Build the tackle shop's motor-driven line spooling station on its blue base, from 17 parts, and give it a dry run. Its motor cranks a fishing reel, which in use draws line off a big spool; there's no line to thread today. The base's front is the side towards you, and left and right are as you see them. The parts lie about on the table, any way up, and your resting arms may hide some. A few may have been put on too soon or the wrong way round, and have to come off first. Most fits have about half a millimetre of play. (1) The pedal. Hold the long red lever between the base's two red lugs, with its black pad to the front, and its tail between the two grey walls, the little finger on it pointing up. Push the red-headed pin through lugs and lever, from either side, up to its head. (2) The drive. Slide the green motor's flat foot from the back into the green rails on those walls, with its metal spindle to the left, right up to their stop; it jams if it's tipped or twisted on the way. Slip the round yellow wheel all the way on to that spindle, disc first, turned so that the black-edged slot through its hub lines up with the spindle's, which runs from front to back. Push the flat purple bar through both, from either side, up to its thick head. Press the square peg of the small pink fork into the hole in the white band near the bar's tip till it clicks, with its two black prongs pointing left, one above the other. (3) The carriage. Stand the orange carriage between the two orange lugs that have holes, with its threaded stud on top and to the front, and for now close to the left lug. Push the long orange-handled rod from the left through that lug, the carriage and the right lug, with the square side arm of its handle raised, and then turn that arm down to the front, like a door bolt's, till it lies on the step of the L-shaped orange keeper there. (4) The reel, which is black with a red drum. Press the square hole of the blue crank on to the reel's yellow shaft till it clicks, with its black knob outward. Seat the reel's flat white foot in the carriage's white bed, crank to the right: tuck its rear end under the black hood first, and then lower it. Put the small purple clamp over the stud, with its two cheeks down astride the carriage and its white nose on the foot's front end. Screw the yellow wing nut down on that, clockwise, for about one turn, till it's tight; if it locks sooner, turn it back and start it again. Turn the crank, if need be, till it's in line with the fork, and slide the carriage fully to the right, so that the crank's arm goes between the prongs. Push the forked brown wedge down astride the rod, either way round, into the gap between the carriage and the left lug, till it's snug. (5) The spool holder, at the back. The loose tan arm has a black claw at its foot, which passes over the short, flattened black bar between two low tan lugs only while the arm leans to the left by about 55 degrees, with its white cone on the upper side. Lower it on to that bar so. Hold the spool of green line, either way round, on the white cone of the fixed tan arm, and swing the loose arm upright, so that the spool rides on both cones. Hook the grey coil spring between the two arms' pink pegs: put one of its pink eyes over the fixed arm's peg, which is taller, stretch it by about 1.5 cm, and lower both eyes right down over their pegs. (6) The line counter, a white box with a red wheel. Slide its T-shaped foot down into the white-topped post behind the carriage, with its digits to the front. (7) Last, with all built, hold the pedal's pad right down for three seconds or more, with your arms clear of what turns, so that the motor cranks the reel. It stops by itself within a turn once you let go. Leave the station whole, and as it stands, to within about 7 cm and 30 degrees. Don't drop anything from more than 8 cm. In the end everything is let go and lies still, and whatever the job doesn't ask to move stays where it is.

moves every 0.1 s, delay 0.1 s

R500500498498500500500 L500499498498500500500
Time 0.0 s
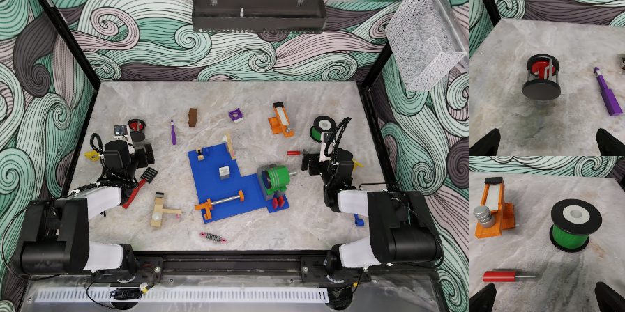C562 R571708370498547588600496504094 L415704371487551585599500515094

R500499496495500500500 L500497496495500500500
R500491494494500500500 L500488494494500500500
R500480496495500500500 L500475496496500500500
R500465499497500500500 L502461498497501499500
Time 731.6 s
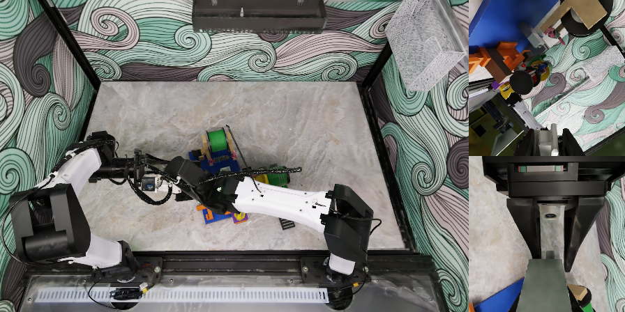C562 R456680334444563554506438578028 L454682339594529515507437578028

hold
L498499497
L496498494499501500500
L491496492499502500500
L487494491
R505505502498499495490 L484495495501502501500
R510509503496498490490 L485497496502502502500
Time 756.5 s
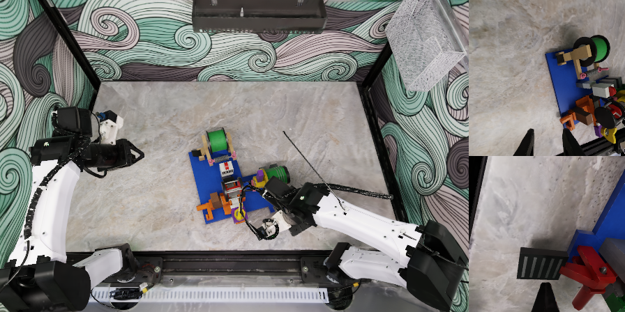C562 R541710311505599517452488587000 L433673344541581542589455500029

R501486504498514506500
R498484509499518509500
R497482513499521510500
R499482515499524511500
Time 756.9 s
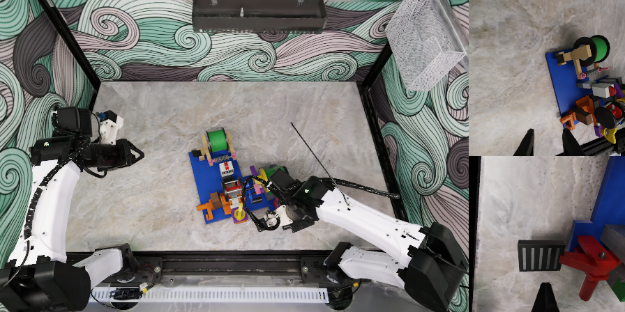C562 R542708312503599511469490594000 L433673344541581542589455500029

R499481515498525512500
R500482515498525512500
R500482515498525512500
R500482515498525512500
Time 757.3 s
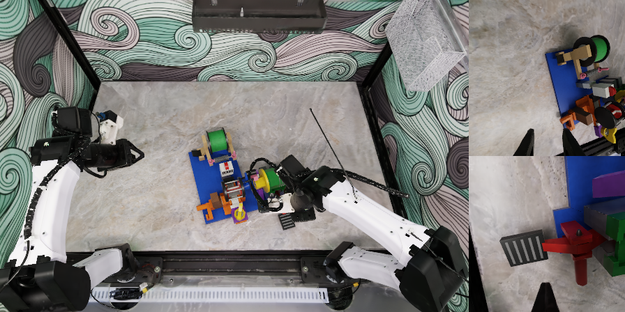C562 R544704317496600509495491599000 L433673344541581542589455500029

R500481515498525512500
R501481516498525512500
R502480516498525512500
R503481516498525512500
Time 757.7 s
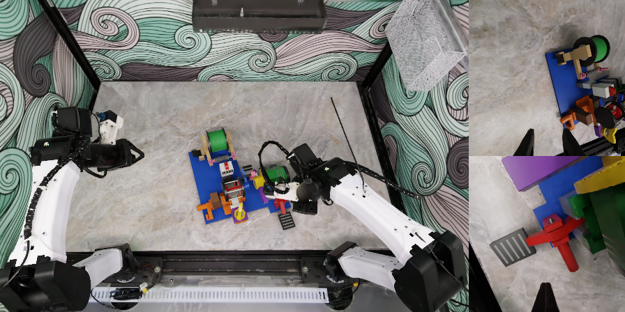C562 R546701321488599508521494598000 L433673344541581542589455500029

R503481516498525512500
R503480517498525512500
R504479517498525512500
R505478518499525513500
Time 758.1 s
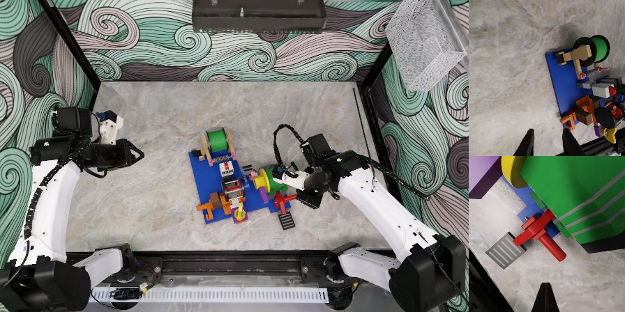C562 R548698324482598509543500590000 L433673344541581542589455500029

R506478517499525513500
R507478517499524513500
R507477518499524513500
R508476518500524514500
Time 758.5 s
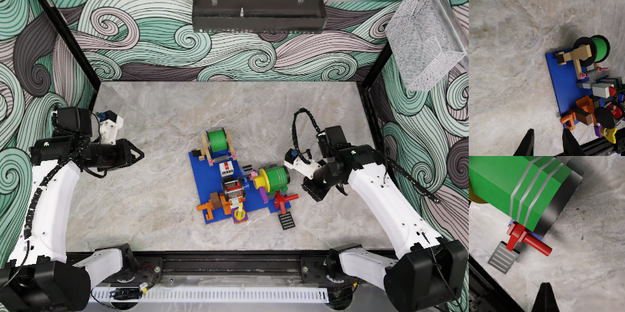C562 R552694329475596512564507576000 L433673344541581542589455500029

R508476518500524514500
R510475517500524514500
R510474518500524514500
R512473518501524514500
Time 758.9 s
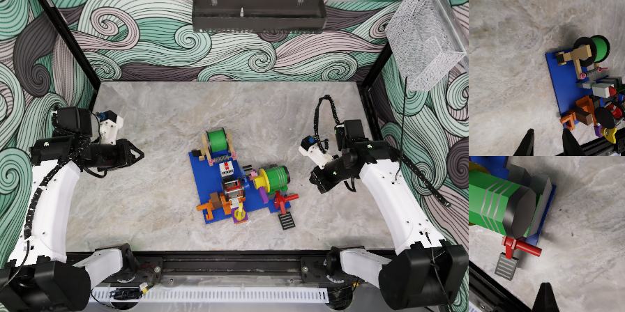C562 R557689334468593518582518555000 L433673344541581542589455500029

R512474517501524514500
R513473516501523514500
R514472516502523515500
R516471516502523515500
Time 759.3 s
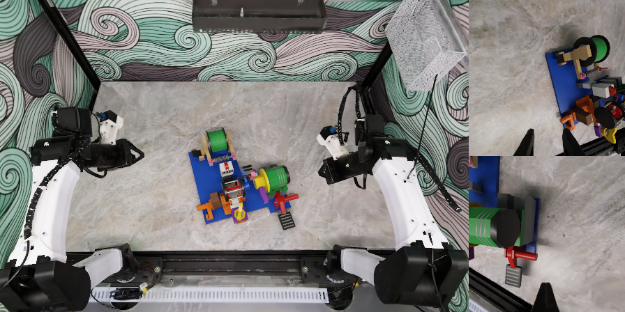C562 R563684338463589525590528532000 L433673344541581542589455500029

R517471515502523515500
R516472514503521513500
R516472513504519512500
R511476511504514510500
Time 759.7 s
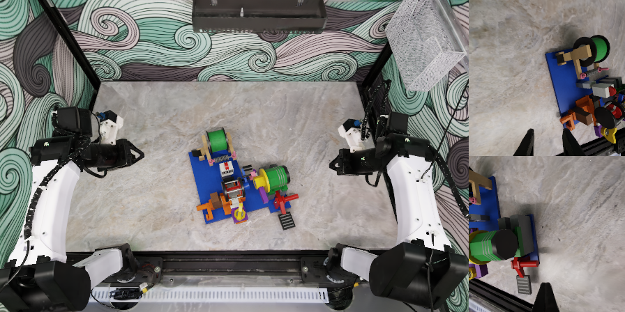C562 R568679341460586533592538512000 L433673344541581542589455500029

R508479509504510507500
R506482508504507505500
R506483508505506504500
R506484508505505503500
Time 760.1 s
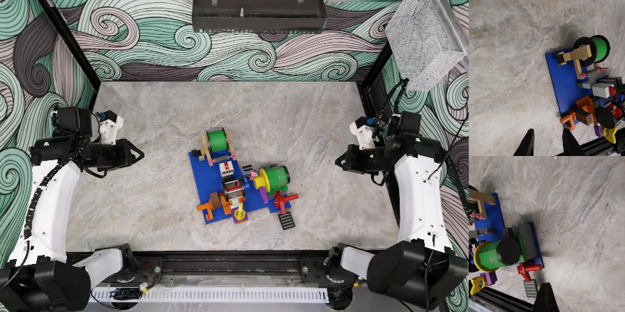C562 R572676342459584537590543502000 L433673344541581542589455500029

R504485507505503502500
R502485507505502502500
R501486507505501501500
R501487507505501501500
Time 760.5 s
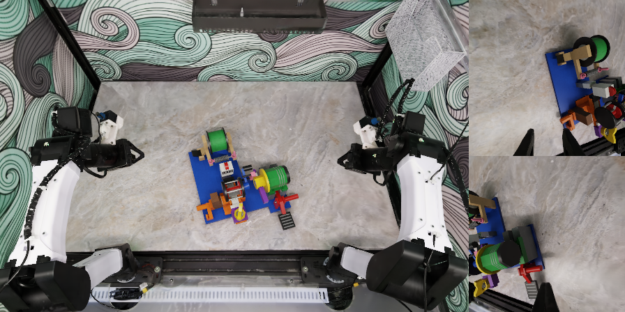C562 R573676342459583538590544499000 L433673344541581542589455500029

R501487507505501501500
R501487506505501501500
R501489506505500501500
R500493503504500500500
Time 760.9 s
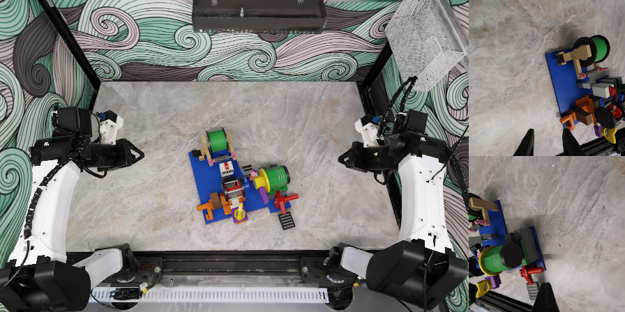C562 R573674343459582540589545500000 L433673344541581542589455500029

R500496502
R500497502
R500497502
R500497501
R500498501
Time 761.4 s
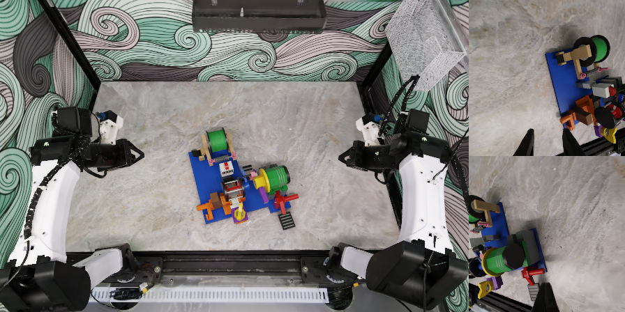C562 R573673344459581541589545500000 L433673344541581542589455500029

hold
hold
hold
hold
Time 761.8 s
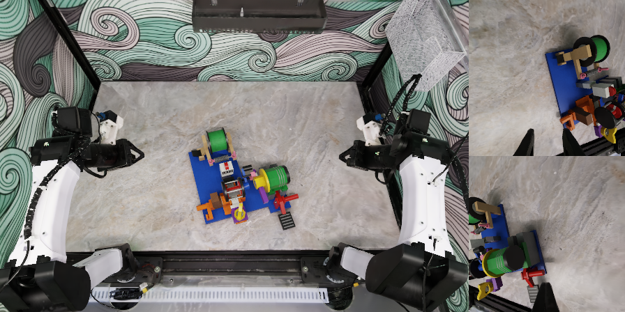C562 R573672344459581543589545501000 L433673344541581542589455500029

hold
R500501499499500500540 L500500500501500500540
R500502499499500501540 L500500500501500500540
R500501499499500500540 L500500500500500500540
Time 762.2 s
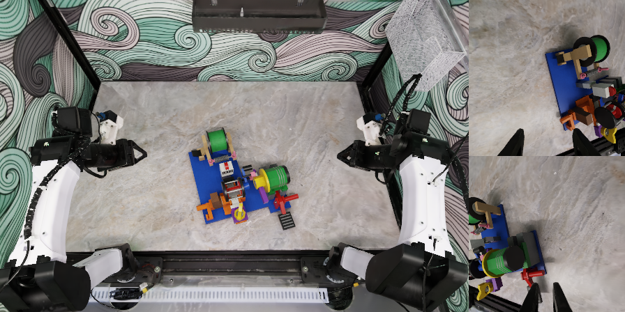C562 R573672344459581543589545501027 L433673344541581542589455500058

R500502499499500500540 L500500500500500500526
R500501499499500500540 L500500500500500500516
R500501499499500500527
R500501499499500500511
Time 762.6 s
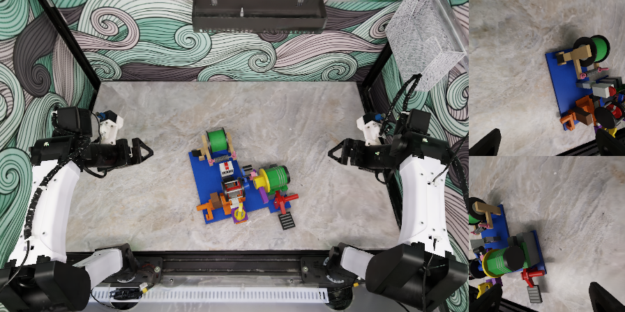C562 R573672344459581543589545501090 L433673344541581542589455500092

hold
hold
hold
hold
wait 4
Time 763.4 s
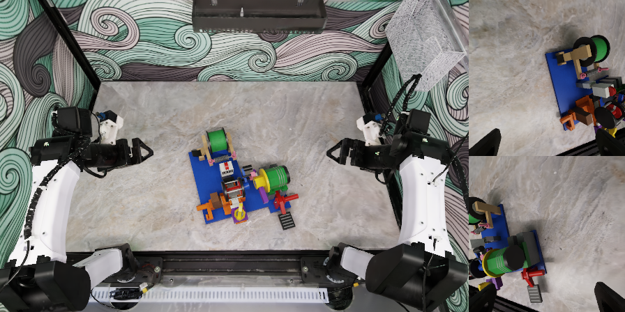C562 R573672344459581543589545501093 L433673344541581542589455500092

hold
hold
hold
hold
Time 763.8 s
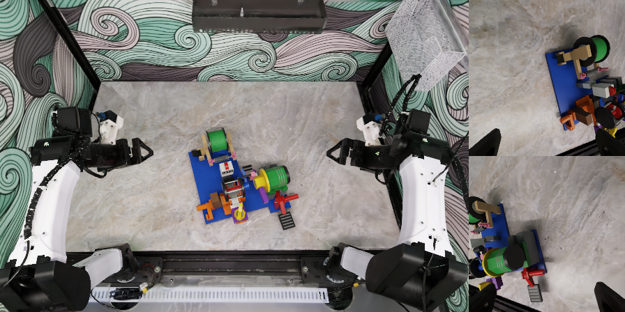C562 R573672344459581542589545501093 L433673344541581542589455500092

hold
hold
hold
hold
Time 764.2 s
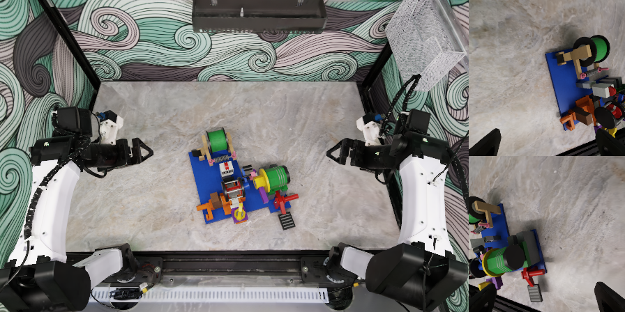C562 R573673344459581542589545501093 L433673344541581542589455500092

hold
hold
hold
hold
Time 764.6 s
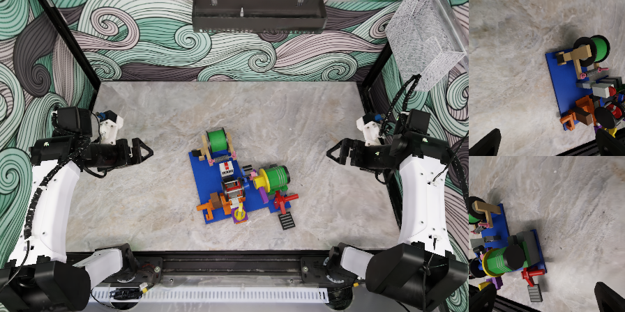C562 R573673344459581542589545501093 L433673344541581542589455500092

done
